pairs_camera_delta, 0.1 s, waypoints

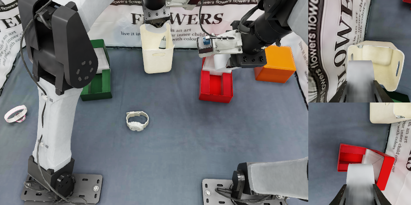R 190 -113 548, -17 18 97, -8 -98 17, 39. L 11 -244 630, 10 15 98, 14 98 -17, 39. Camera 607, -1 -51 -86

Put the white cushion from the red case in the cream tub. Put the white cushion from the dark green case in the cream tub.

R: grip=-6 | L: position x=-1 y=+21 z=+45 rotation rx=+0.3 ry=-0.6 rz=-0.8 grip=-5
